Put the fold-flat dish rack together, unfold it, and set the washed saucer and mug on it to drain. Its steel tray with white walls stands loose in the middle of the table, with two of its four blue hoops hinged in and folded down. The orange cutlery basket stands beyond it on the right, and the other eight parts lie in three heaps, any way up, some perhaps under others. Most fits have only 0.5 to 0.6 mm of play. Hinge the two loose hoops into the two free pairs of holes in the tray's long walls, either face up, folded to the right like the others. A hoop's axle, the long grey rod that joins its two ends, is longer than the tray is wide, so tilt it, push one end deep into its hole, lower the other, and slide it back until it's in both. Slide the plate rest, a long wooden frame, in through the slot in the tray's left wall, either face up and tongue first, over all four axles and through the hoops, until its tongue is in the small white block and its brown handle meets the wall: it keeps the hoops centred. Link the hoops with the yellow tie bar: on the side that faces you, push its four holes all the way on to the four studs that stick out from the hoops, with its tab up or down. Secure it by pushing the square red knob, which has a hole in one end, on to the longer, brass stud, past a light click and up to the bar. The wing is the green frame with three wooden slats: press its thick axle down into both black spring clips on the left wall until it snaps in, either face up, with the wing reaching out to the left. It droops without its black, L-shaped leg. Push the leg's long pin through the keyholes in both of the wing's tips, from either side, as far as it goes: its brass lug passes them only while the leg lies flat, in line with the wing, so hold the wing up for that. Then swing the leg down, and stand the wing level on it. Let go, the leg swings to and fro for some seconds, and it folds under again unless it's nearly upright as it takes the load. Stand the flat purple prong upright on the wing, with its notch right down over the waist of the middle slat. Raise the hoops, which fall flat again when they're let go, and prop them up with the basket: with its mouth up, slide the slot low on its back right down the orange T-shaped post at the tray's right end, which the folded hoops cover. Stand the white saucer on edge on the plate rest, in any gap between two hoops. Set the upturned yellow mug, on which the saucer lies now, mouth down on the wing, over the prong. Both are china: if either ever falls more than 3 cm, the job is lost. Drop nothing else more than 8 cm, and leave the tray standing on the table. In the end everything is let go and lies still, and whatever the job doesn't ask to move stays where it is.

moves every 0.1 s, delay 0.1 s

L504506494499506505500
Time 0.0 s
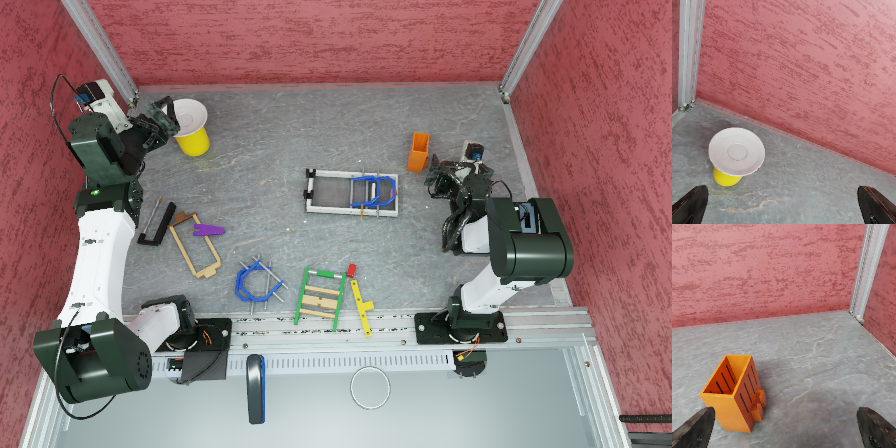C563 R572699399506521598600507492099 L407649391498523597591460511099

L507512487498512510500
L512518481498517515500
L514518478498520518500
L518517477499523519500
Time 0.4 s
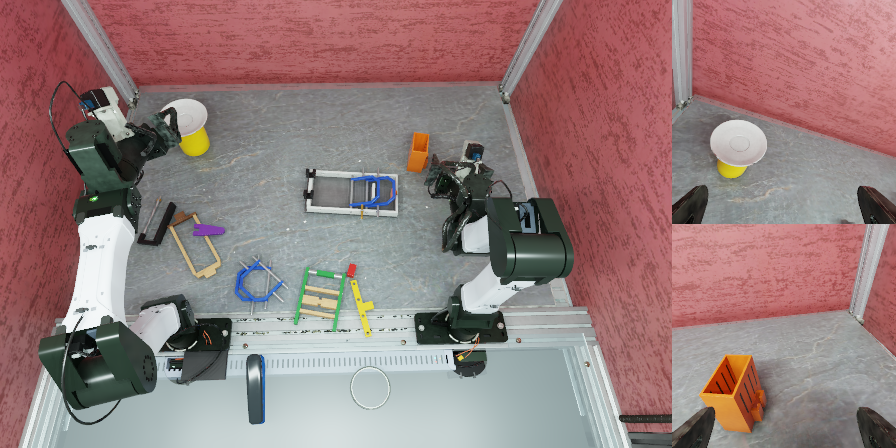C563 R572699399506521598600507492099 L408654388505526597594467504099

L519517478498524519500
L520520477498525519500
L520521476498525519500
L520522475498525519500
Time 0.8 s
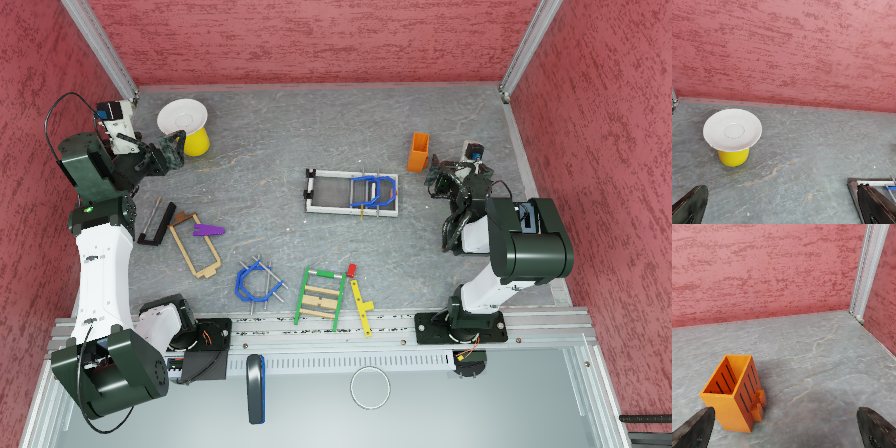C563 R572699399506521598600507492099 L413659381521531593597485483099

L520522475498525519500
L520522474498525519500
L520522474498525519500
L519521474498525519500
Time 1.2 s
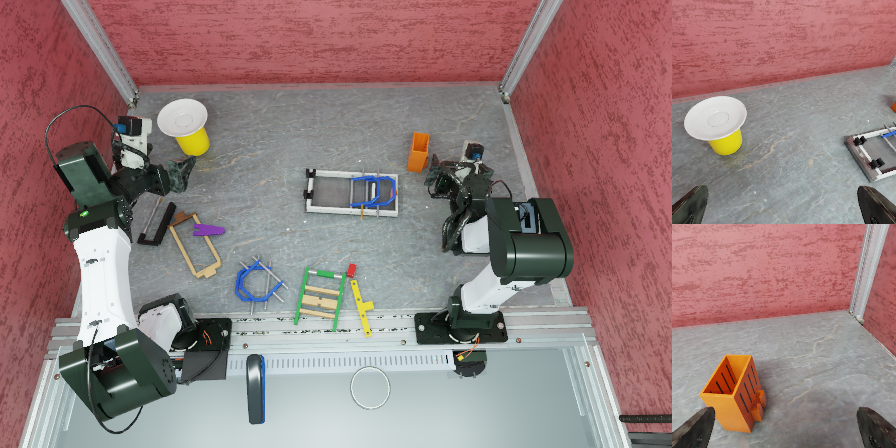C563 R572699399506521598600507492099 L417666376532539586594498466099

L518519474499525518500
L518517475499525518500
L518516475499526517500
L518516474499526517479
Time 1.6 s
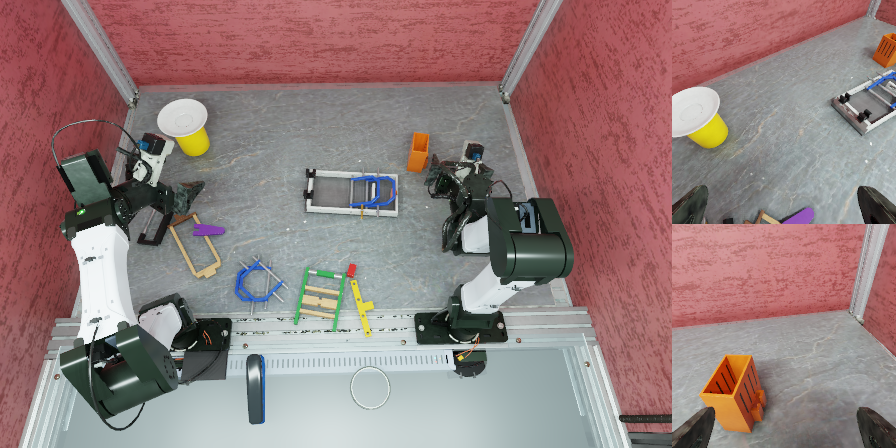C563 R572699399506521598600507492099 L422674368543551575582514444099

L518516474499526517479
L519516473499525517460
L518516473499525516460
L517517473498524517460
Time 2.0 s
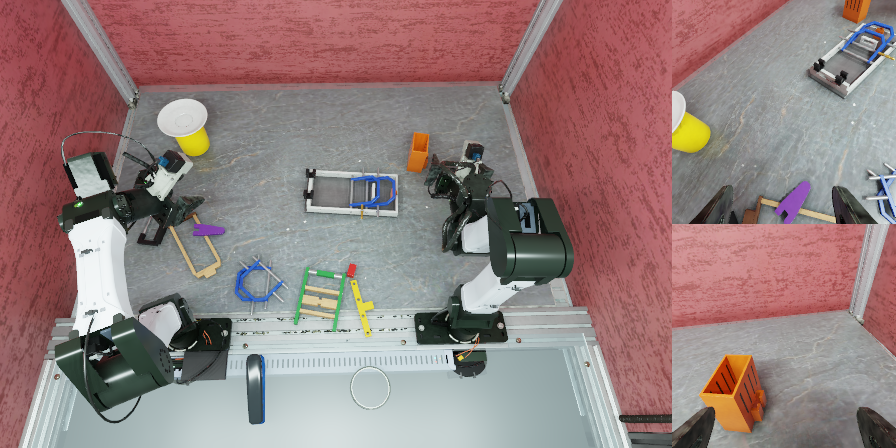C563 R572699399506521598600507492099 L426680362550560563564524427045

L514518473498524517471
L514517473498523518483
L512517473498523518494
L512517474498522518500
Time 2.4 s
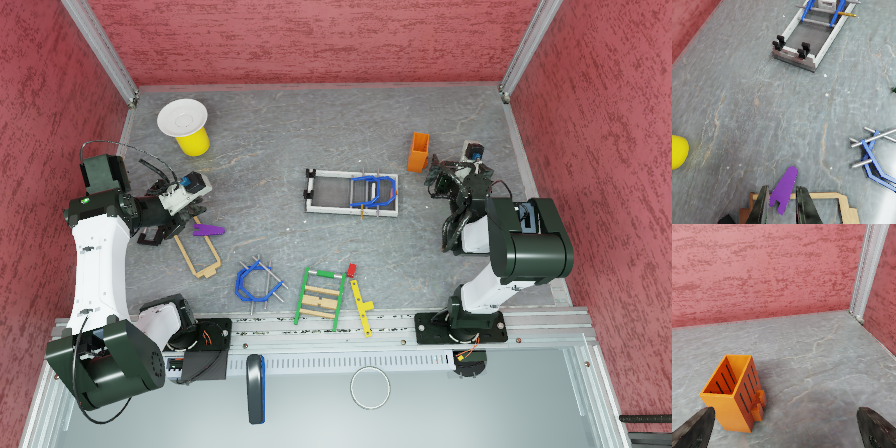C563 R572699399506521598600507492099 L431685356551569551544530415017

L511517474498522518500
L510518473497521517500
L509520473497521517500
L509522472496520517500
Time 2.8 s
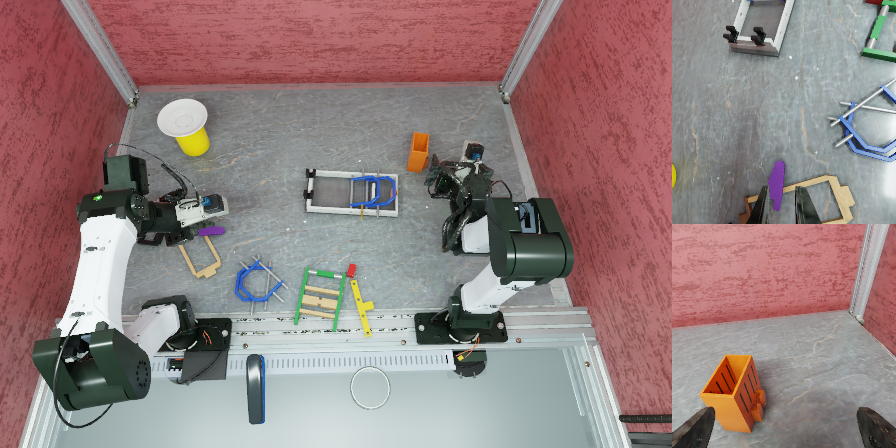C563 R572699399506521598600507492099 L435690349548579538515535407016

L509524471495520518500
L507524471495519518500
L505523472495518518500
L504523472495518519500
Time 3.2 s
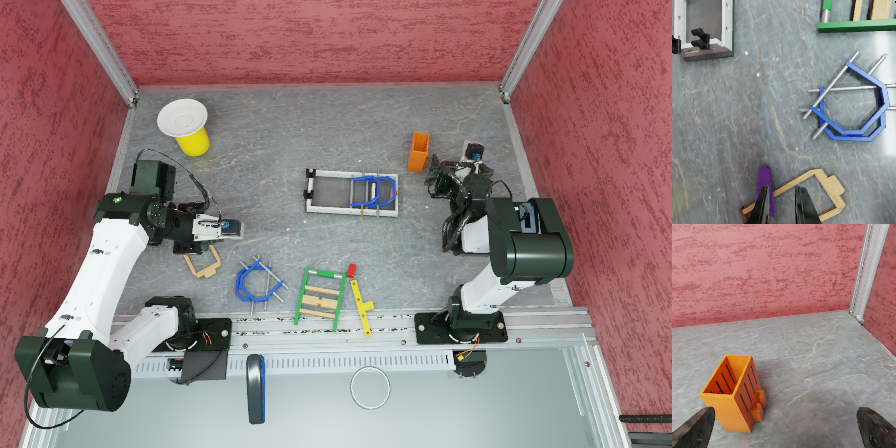C563 R572699399506521598600507492099 L440696343542587527491533406016

L504524472494518519500
L503524473494517519500
L501524474494516519500
L501523474495516519500
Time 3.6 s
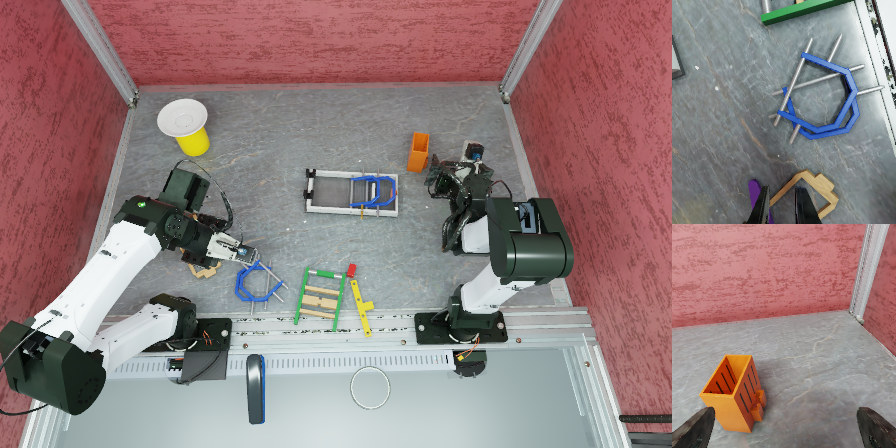C563 R572699399506521598600507492099 L444702336531594517465528411016

L501523474495515519500
L501522475495515519500
L500520478496513518500
L497515484497508514500
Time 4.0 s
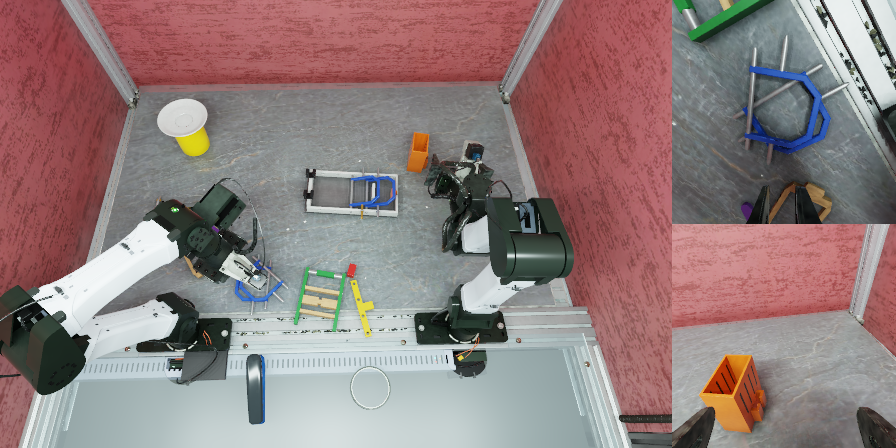C563 R572699399506521598600507492099 L448710328514599507440514421016

L495514489498505511500
L495514492498502508500
L496515491498503507500
L496513491498502506500
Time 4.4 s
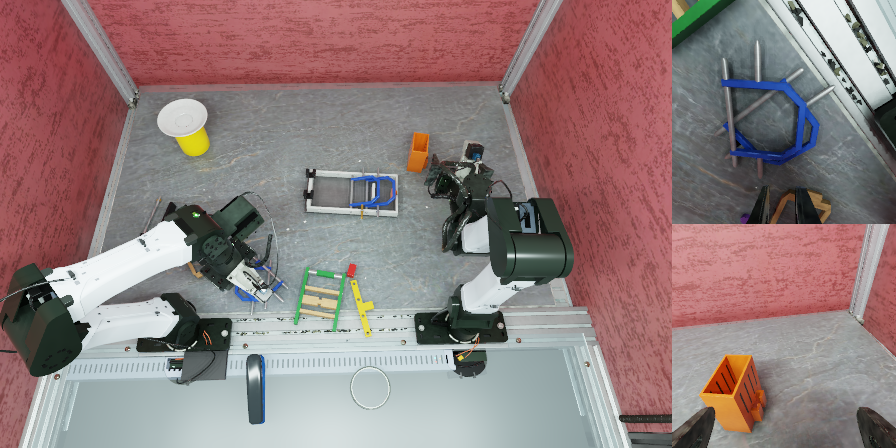C563 R572699399506521598600507492099 L448714326507600506435509425016

L496511492498502505500
L497511493498502505500
L496511493497502506500
L496511492497502506500
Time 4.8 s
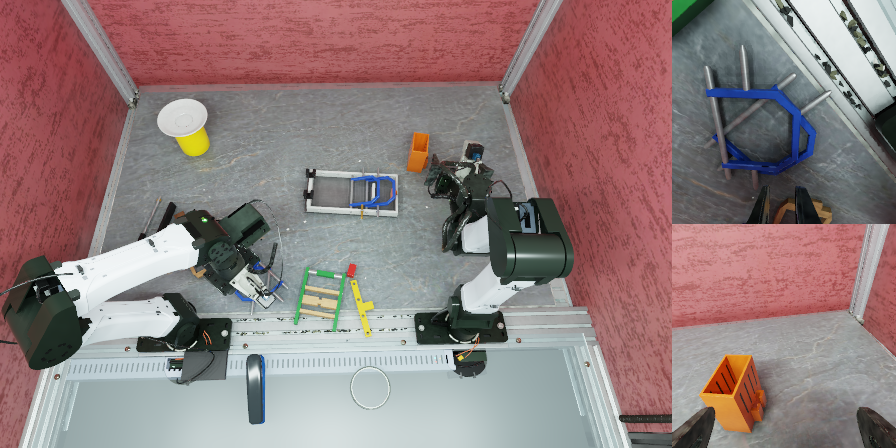C563 R572699399506521598600507492099 L448717324504600505432507427016

L496508493498501505500
L495505494498501503500
L495503495498500503500
L494502495498500503500
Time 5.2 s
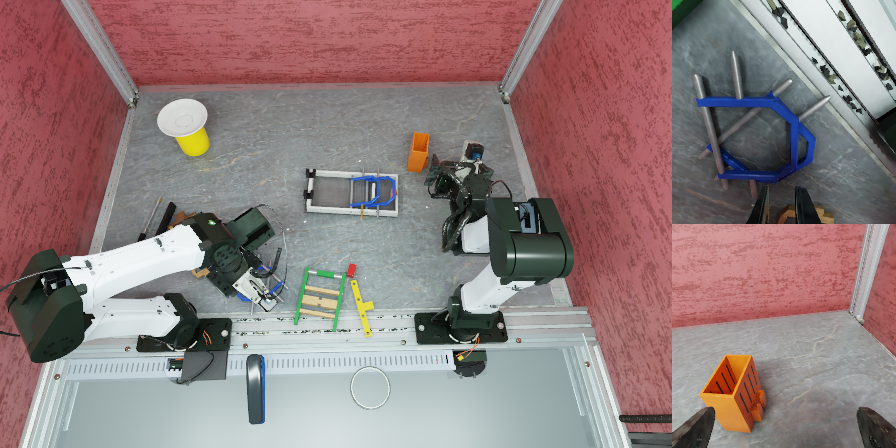C563 R572699399506521598600507492099 L449718324503600505431506428016

L494502495497500503500
L494502494497500503500
L494502494497500503500
L494502495498500503500
L495501495
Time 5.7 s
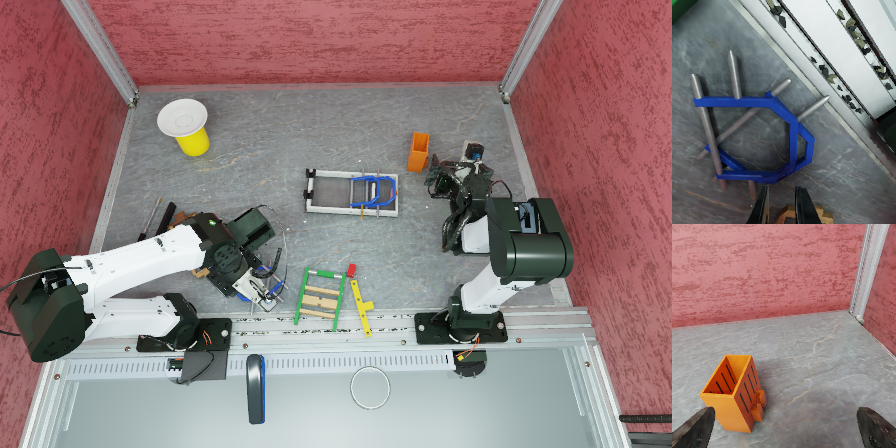C563 R572699399506521598600507492099 L448718324502600505431504428016

L497501497
L499500498
hold
hold
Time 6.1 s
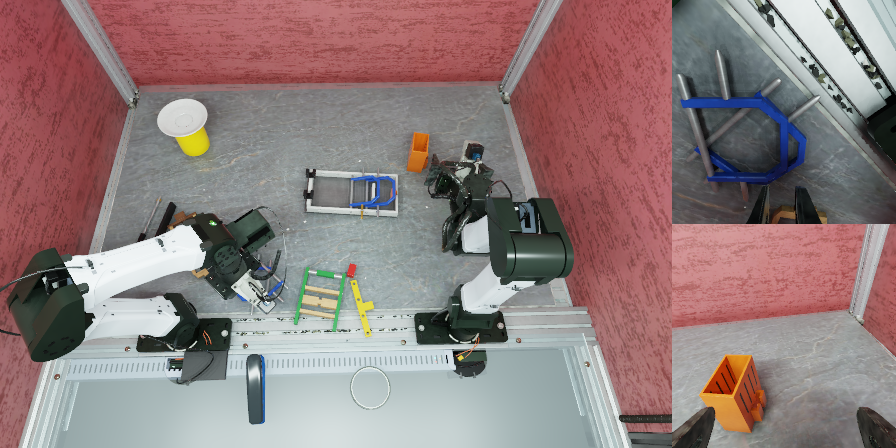C563 R572699399506521598600507492099 L447719323500600503431502428016

hold
hold
L503506500500500500512
L506511499500500500512
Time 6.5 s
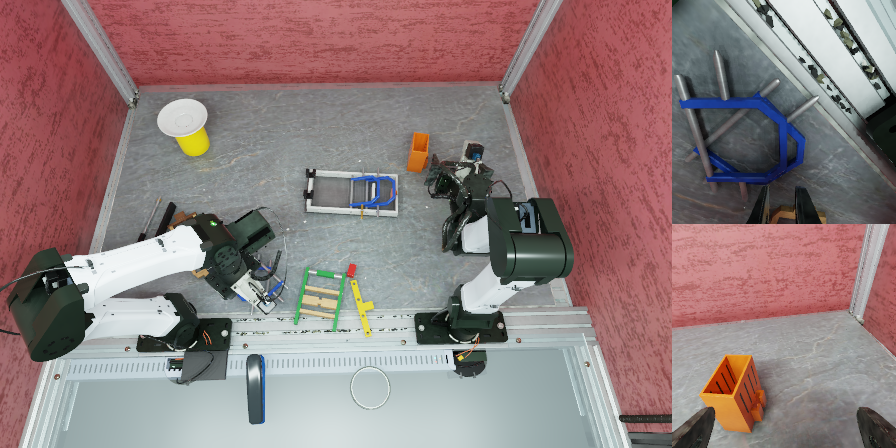C563 R572699399506521598600507492099 L447719322500600503431502428021

L508514499500499500507
L509512501
L509509503501499497500
L506508503501499497500
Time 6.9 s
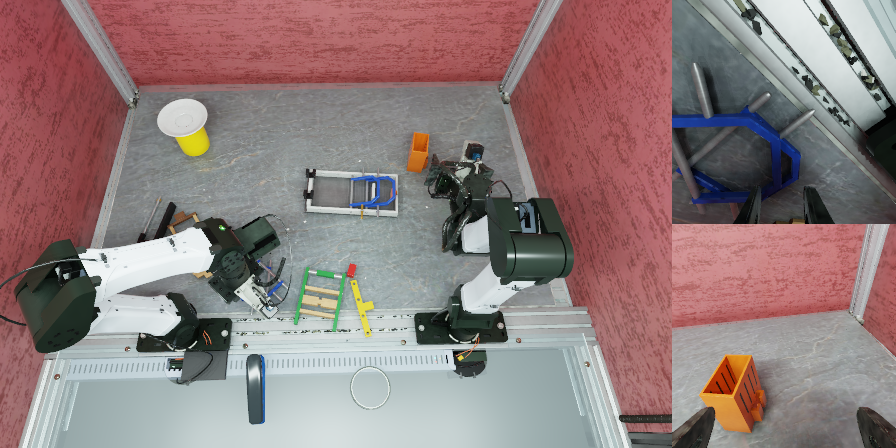C563 R572699399506521598600507492099 L448723321497600501431499428027

L505508502
L504509502501499498500
L504509502
L505506502
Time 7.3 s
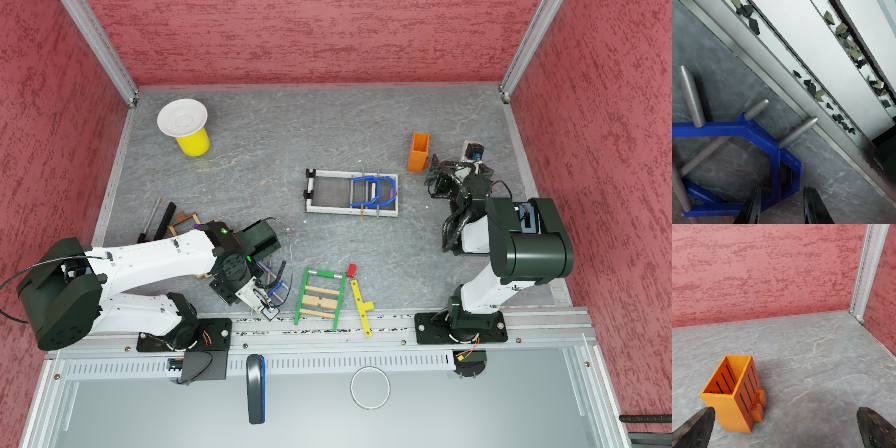C563 R572699399506521598600507492099 L447726321497600501431498427027

L505503503
L506500503
L505500503
L504500502
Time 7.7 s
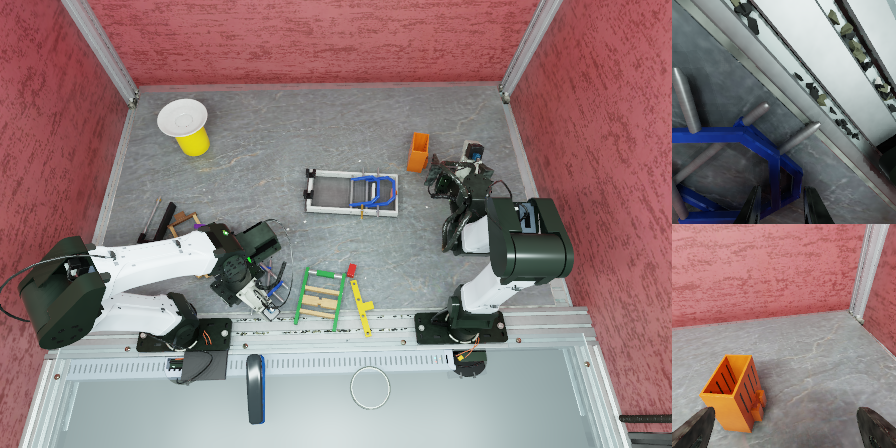C563 R572699399506521598600507492099 L448726321497600501432499427027

L504500502
L504500502
L503500501
hold
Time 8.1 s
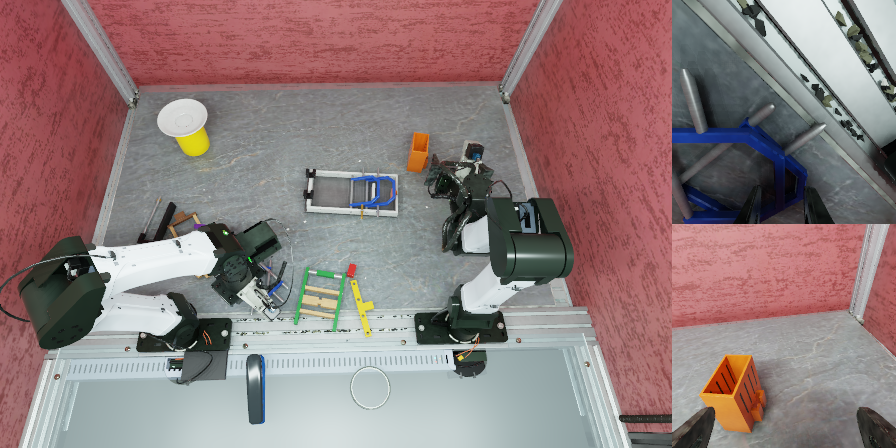C563 R572699399506521598600507492099 L448726321498600502432500427027

hold
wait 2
L501502500
L502503501
L501505500
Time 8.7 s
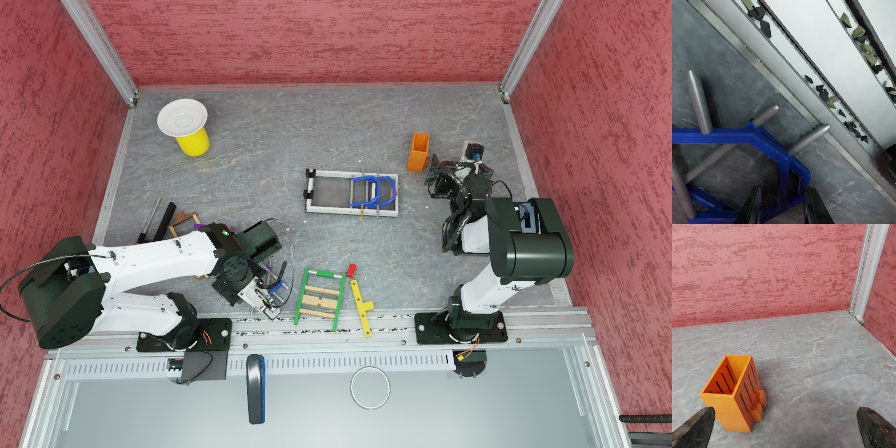C563 R572699399506521598600507492099 L449727322499600503432501427027

L499506499499501501500
L499504499
L500502500
L500501500500501500472
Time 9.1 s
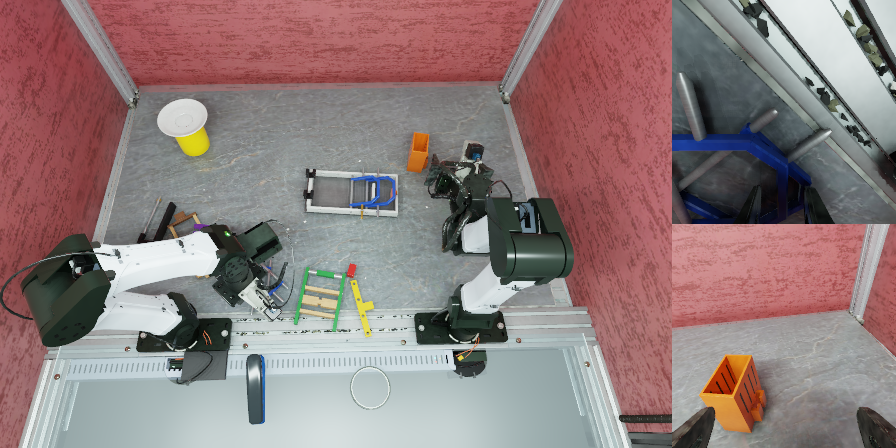C563 R572699399506521598600507492099 L449728321498600502432500427027

L500501500500501500472
L500501500500501500490
L500501499500501500494
L500501499500501500494
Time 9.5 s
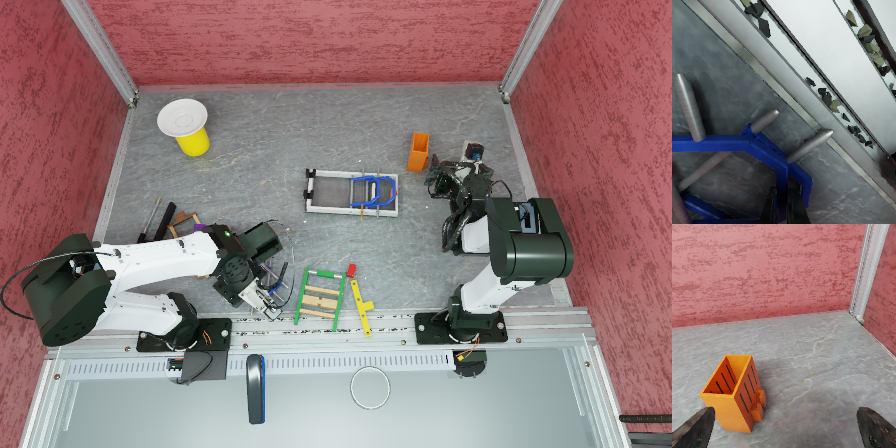C563 R572699399506521598600507492099 L449728321498600502431501427006

L500501500500501500494
L494492496498500502494
L490484493496500505494
L495470496498500502494
L503457502501500498494
L506464504502500497494
L502478501
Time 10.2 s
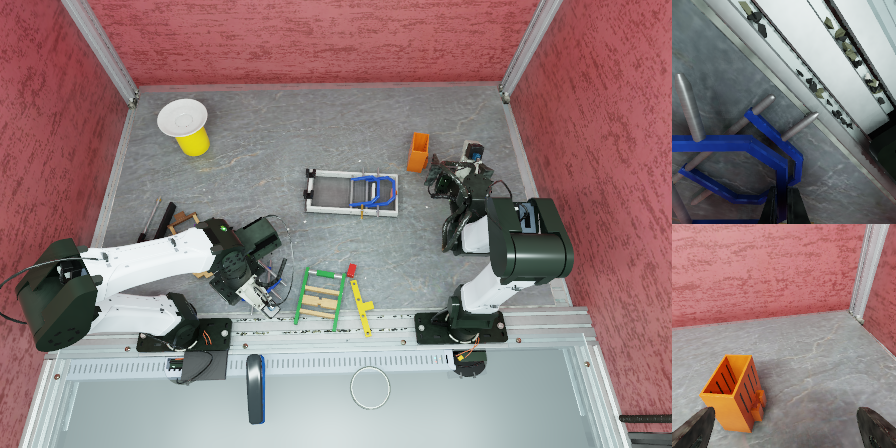C563 R572699399506521598600507492099 L449721322499600502431501427006

L496492497
L496495497
L498495499
L499495500
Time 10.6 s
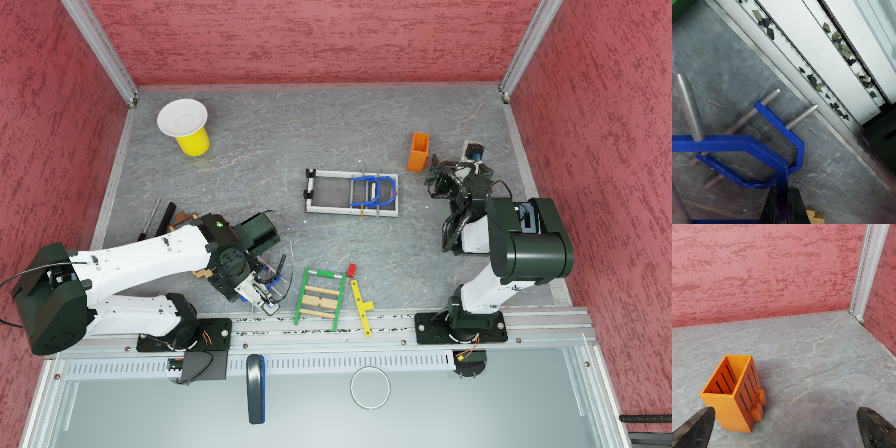C563 R572699399506521598600507492099 L449718321498600502431500427006

L500495500
L502495501
L501497501
hold
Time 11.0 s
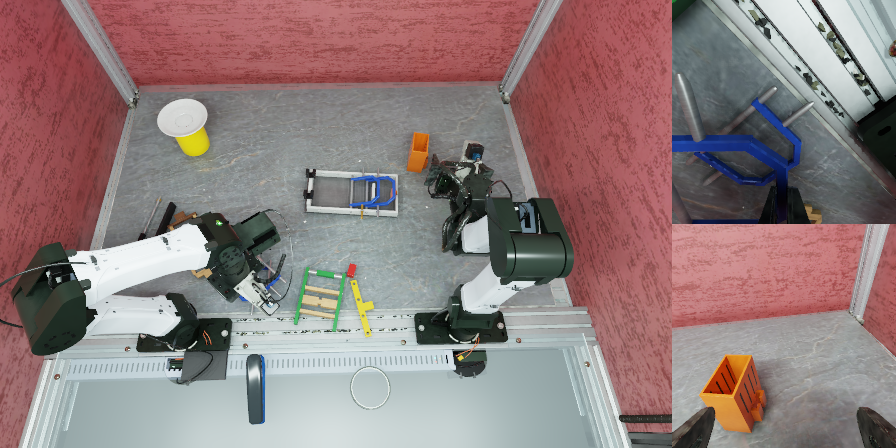C563 R572699399506521598600507492099 L449717321498600502431500427006

hold
hold
L510496506500492496494
L520492512499485494494
L529489517499478492494
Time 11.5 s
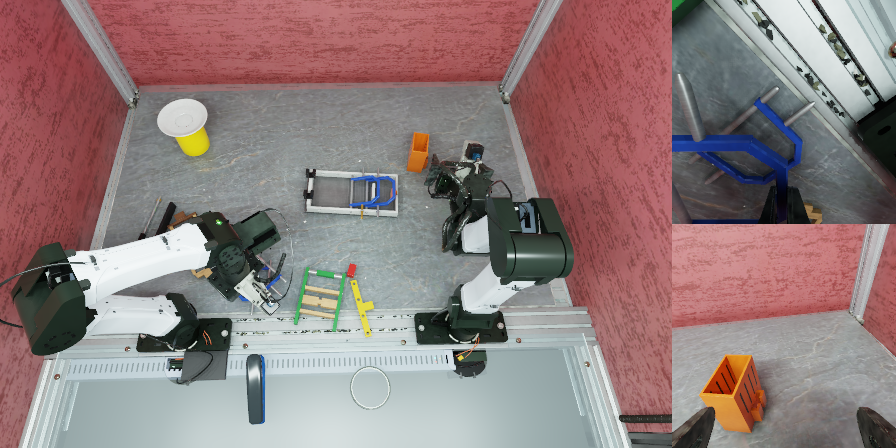C563 R572699399506521598600507492099 L450716322499600502432500426006

L533489520498474491494
L533490520498473490494
L534490521497472490494
L534490522497472490494
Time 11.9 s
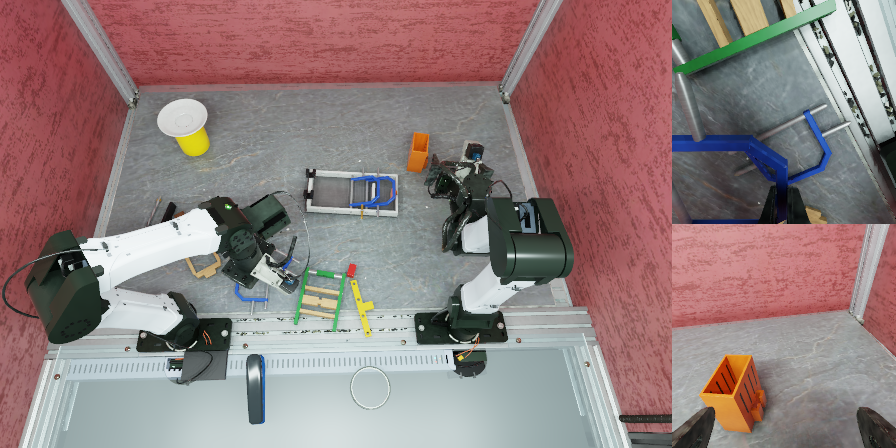C563 R572699399506521598600507492099 L458712327506600501449503414006

L535490523497471490494
L534490523496471490494
L534490524496471489494
L534491526495471489494
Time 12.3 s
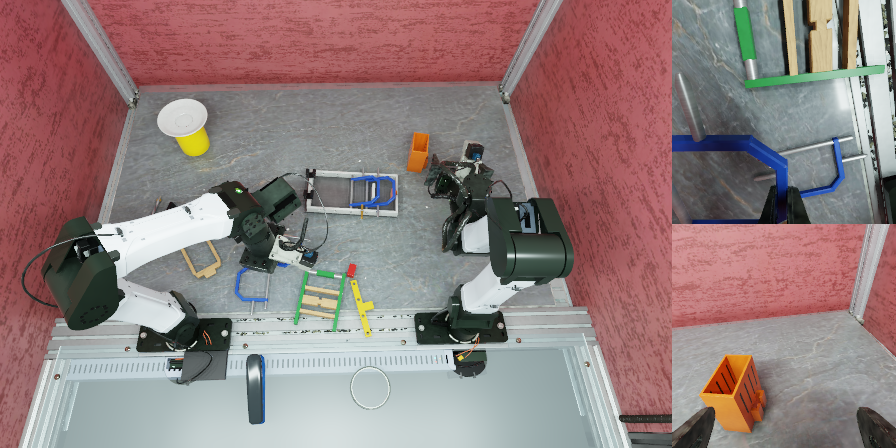C563 R572699399506521598600507492099 L469708335514599500476503403006

L534491527495472489494
L534491528494472489494
L534490528494472489494
L534490529494472489494
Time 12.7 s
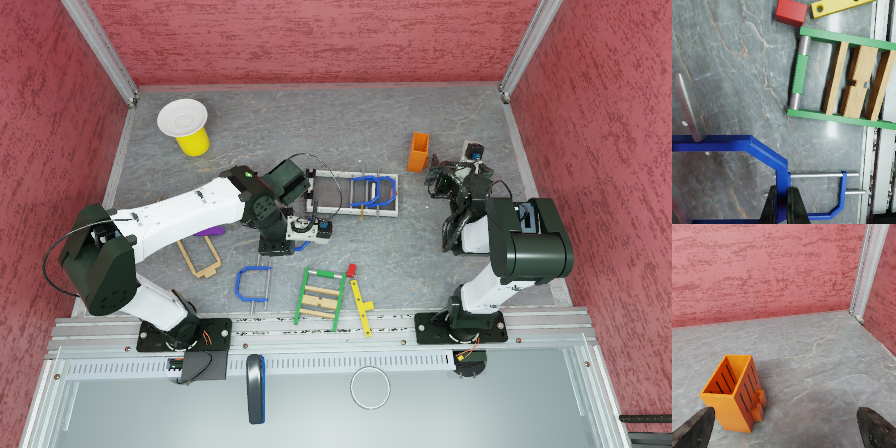C563 R572699399506521598600507492099 L477705342523597499501499400006

L534490530493472489494
L533491531493473489494
L532491532492473489494
L532491532492473489494
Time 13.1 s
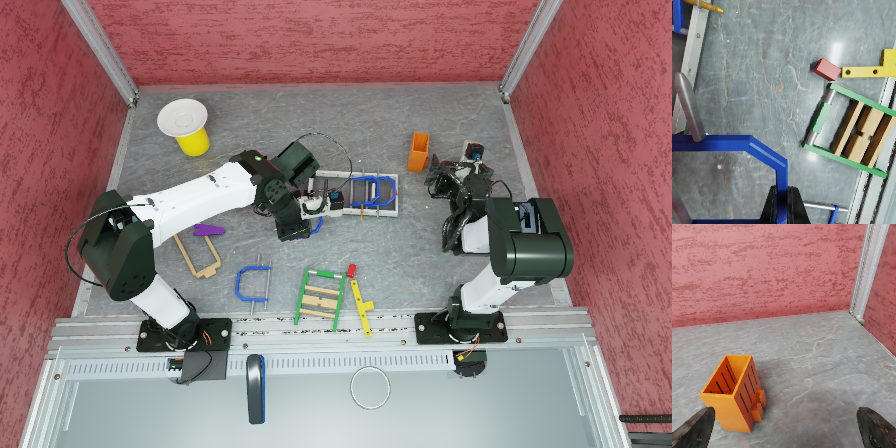C563 R572699399506521598600507492099 L485702349530595499523492403006

L532491533492473489494
L532492534491473488494
L531492535491474488494
L530492536490474488494
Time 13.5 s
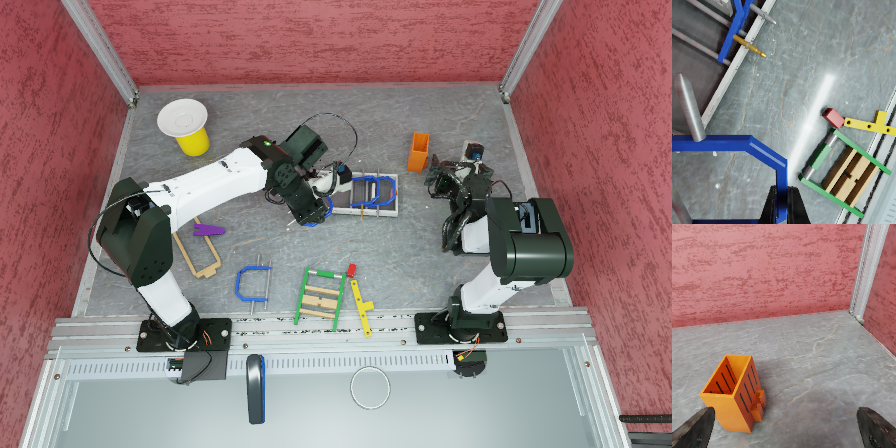C563 R572699399506521598600507492099 L493700359539592500547480414006

L530492537490475488494
L529492537490475488494
L528493537489475488494
L527493538489475488494
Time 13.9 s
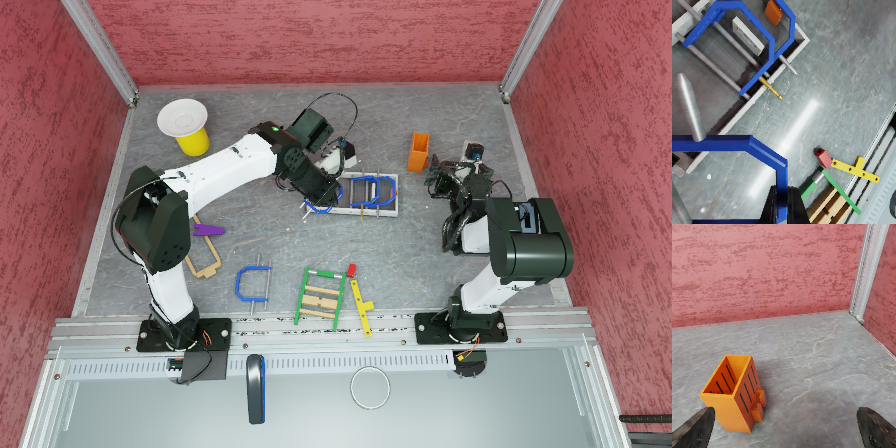C563 R572699399506521598600507492099 L500698367546589500561469427006

L527493539488476487494
L526493539488476487494
L525493539488477487494
L519495529491483490494
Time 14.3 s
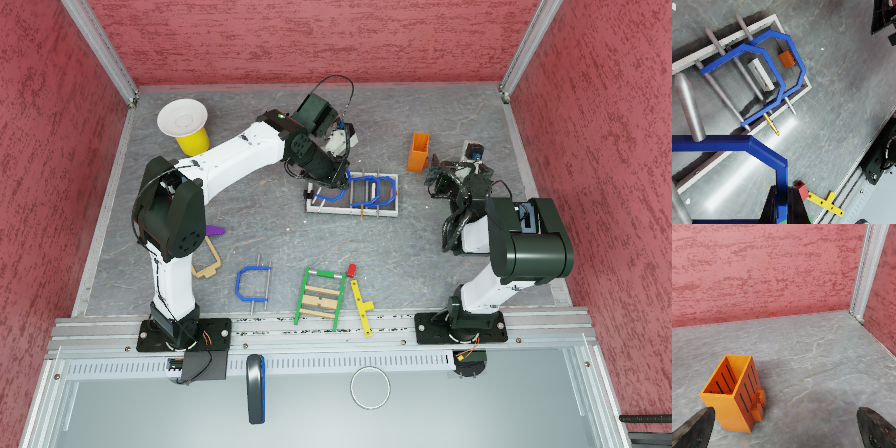C563 R572699399506521598600507492099 L506696377554584501572455447006

L517496528492484491494
L515496526492485491494
L516497528493486491494
L512498525495489493494
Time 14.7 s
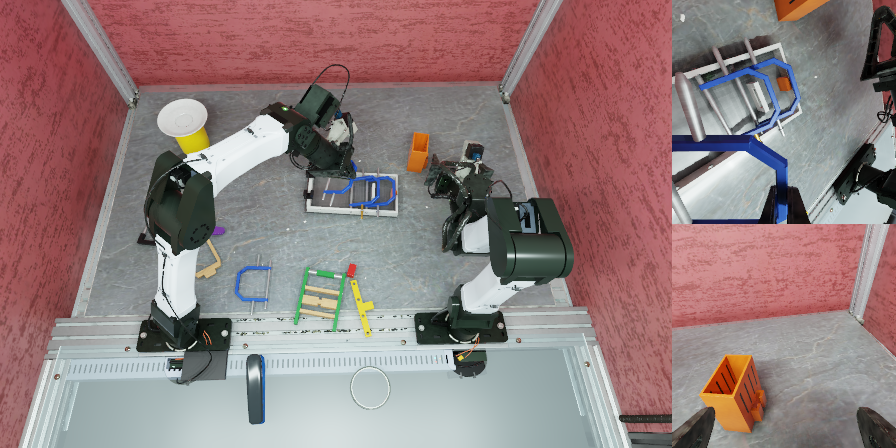C563 R572699399506521598600507492099 L510694383560580502575444465006

L511499522496490493494
L510499521496491494494
L509499521497492494494
L509499522498492494494
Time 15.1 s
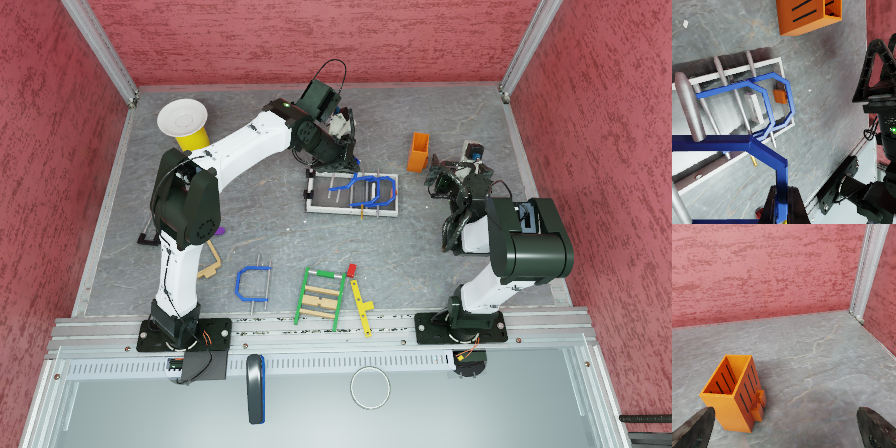C563 R572699399506521598600507492099 L512694387563578502575440474006

L508500520498492494494
L508500520498492494494
L509499520498493494494
L507499518499495495494
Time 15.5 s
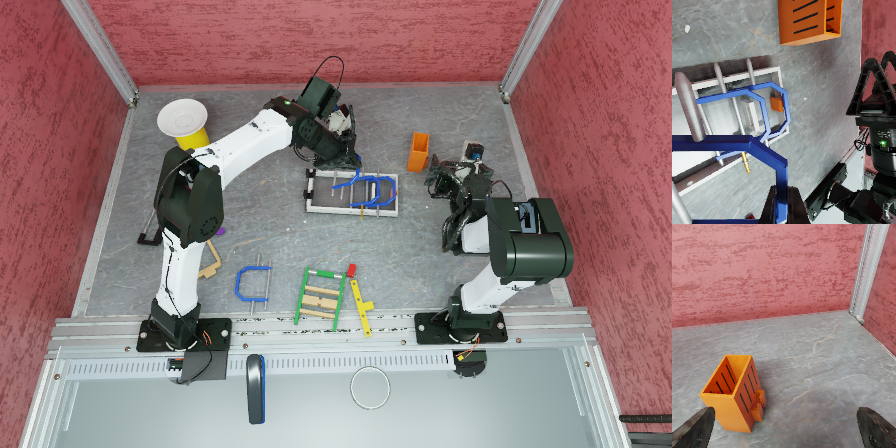C563 R572699399506521598600507492099 L513694389565576502575437481006

L506500516501496496494
L504501513501497497494
L504501512502498497494
L504501512502498497494
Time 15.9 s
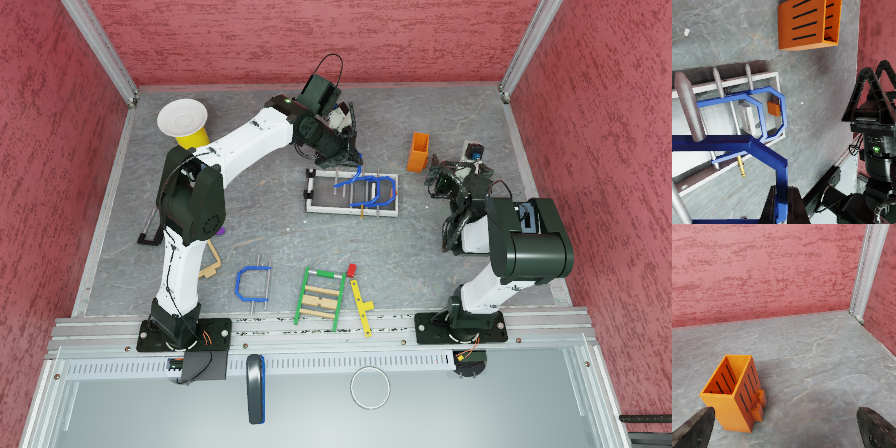C563 R572699399506521598600507492099 L514693390565576502575436483006

L504502512502498497494
L504502511502498498494
L503500508
L502499504
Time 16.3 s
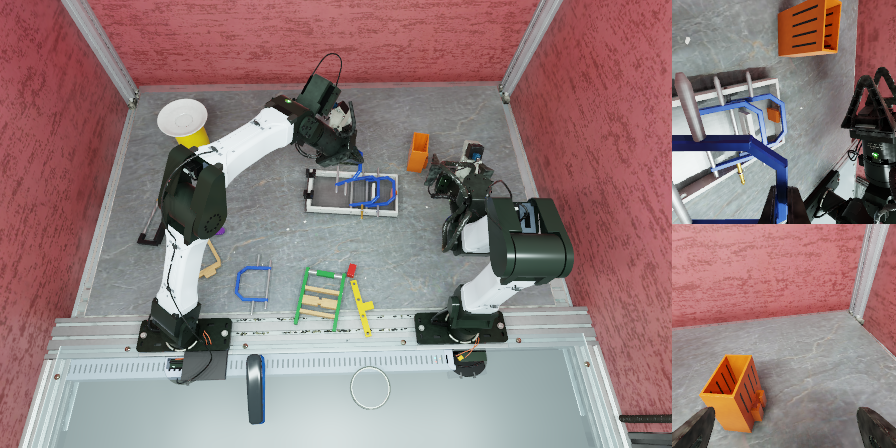C563 R572699399506521598600507492099 L514694393567575504574435483006

L501498502
hold
hold
hold
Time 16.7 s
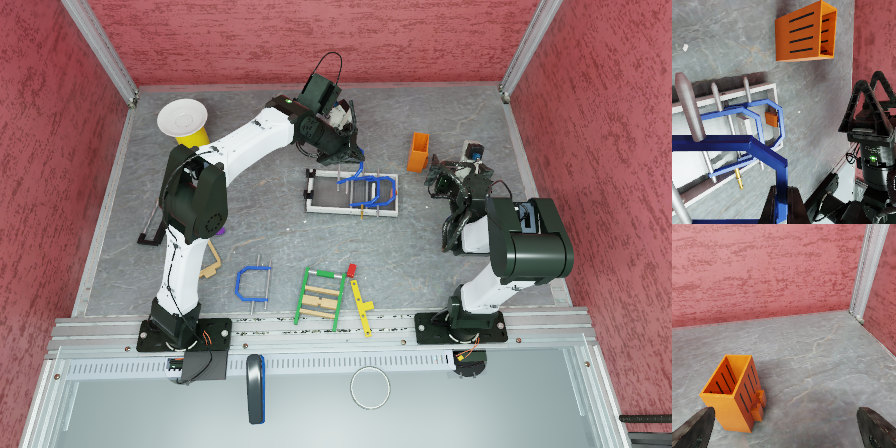C563 R572699399506521598600507492099 L515694393567574505573434483006

L500510502502500499494
L501521505503500498494
L499531504
L497533501
L498529501
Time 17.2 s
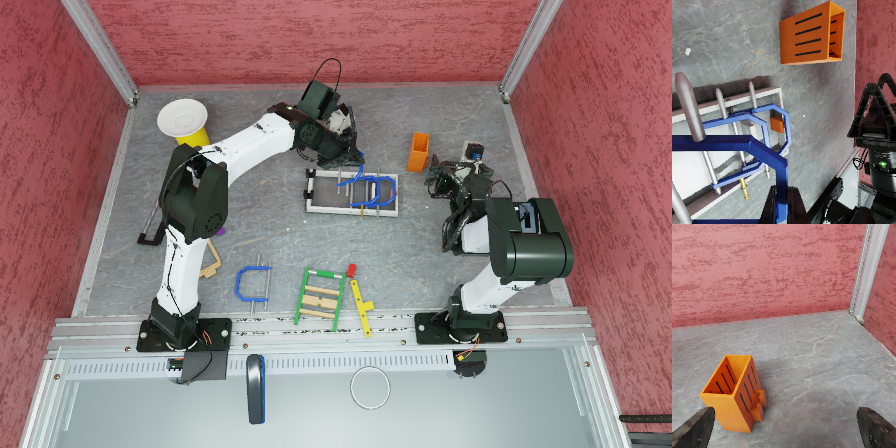C563 R572699399506521598600507492099 L515700394568573507573434482006

L499523501
L499520498
L499519496
L498518494499501501494
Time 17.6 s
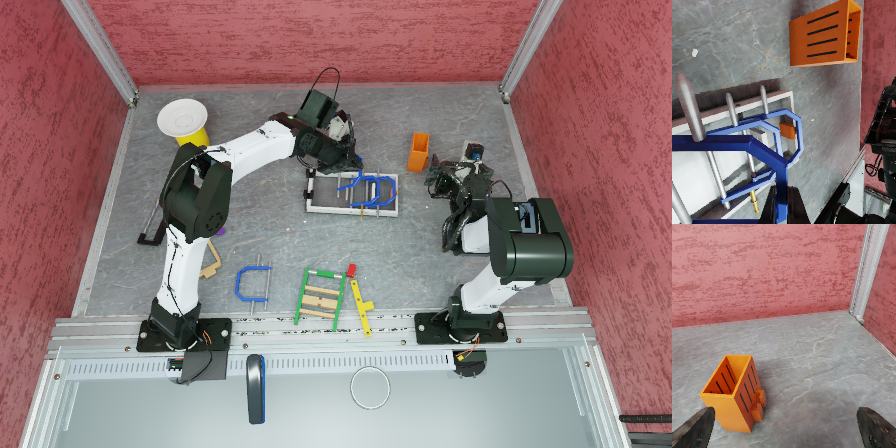C563 R572699399506521598600507492099 L515705394569572508572433481006

L499517494
L499516494
L499519492
L499520491497501502494
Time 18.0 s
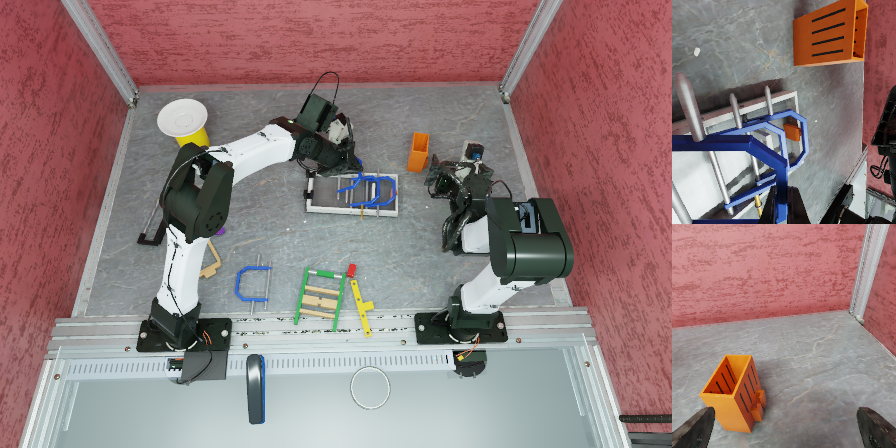C563 R572699399506521598600507492099 L514707394569572508572433481006

L499517492498501502494
L499513493
L499511493
L499511493
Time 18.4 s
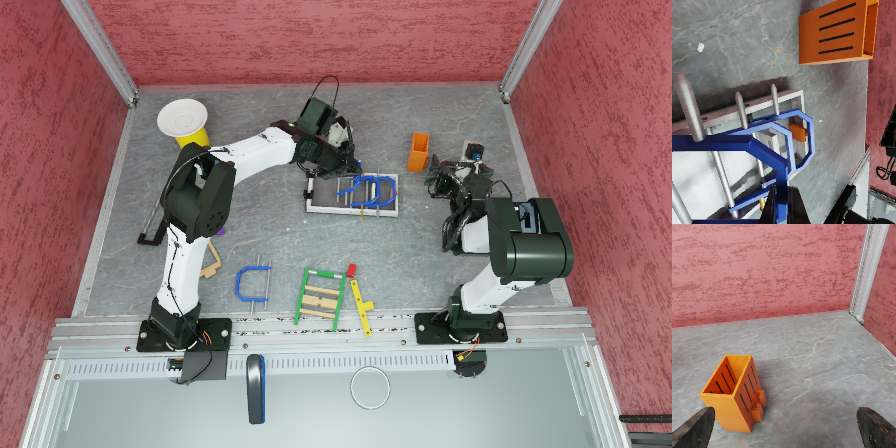C563 R572699399506521598600507492099 L514708394569572508572433481006

L499510492498501502494
L499511492498501502494
L498509494
L499506497
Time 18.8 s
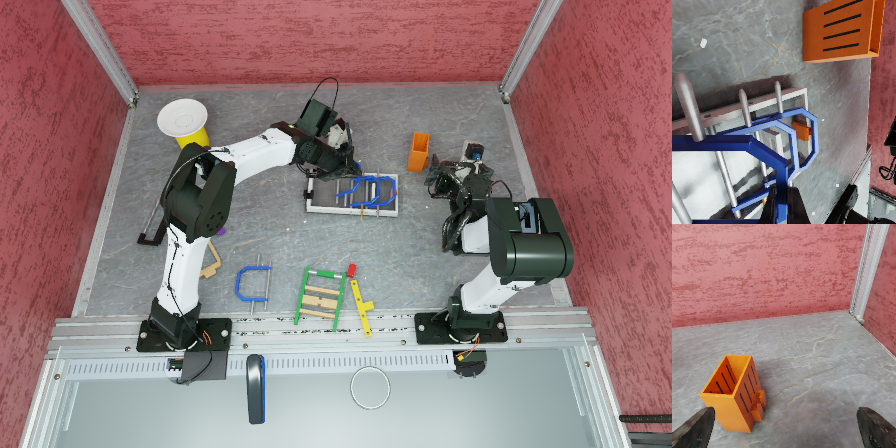C563 R572699399506521598600507492099 L514710393568573507573434482006

L500503498
L500502498
L500502499
hold
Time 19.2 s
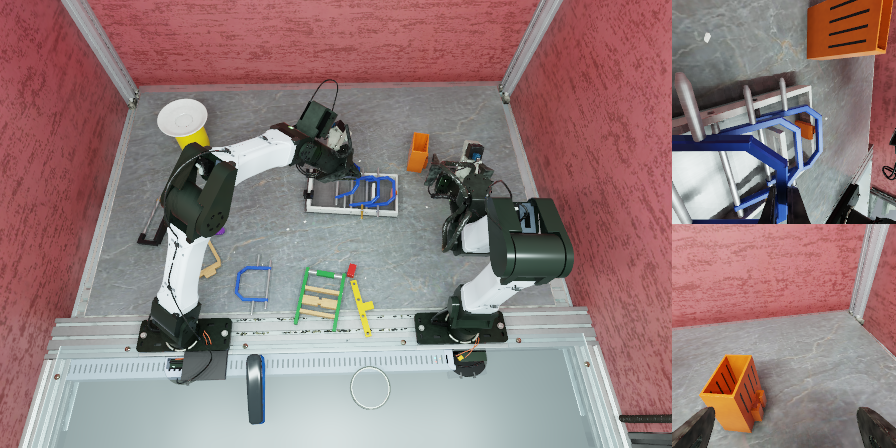C563 R572699399506521598600507492099 L513711393568573507573434482006

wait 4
L500499499
L500499498499500500494
L500500497
L499500497
L499500497
L499499497498500500494
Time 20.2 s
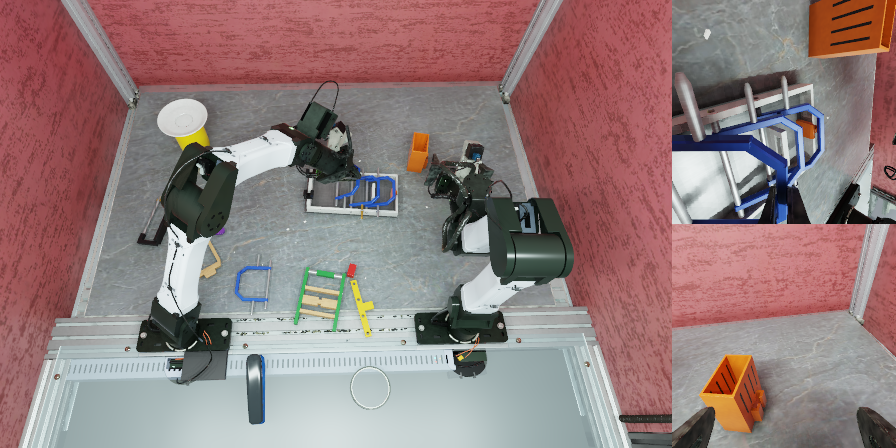C563 R572699399506521598600507492099 L514711393568573506573434482006

L499498496
L499499496
L498499496
L498499495497500500494
L498498495
L498498495
L498499495
L498498495
L498499495
L498499495
L498499495
L498499496
L498499496
L498499497
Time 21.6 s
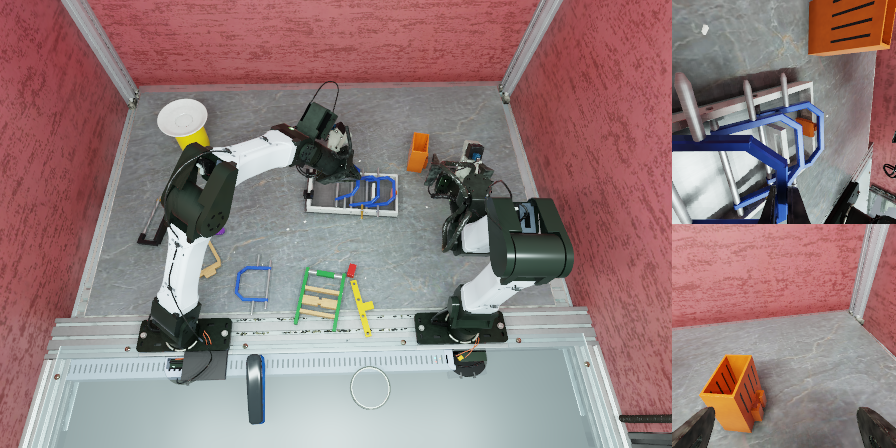C563 R572699399506521598600507492099 L514711392568573505573433483006

L498499498
L498499499
hold
L500498502
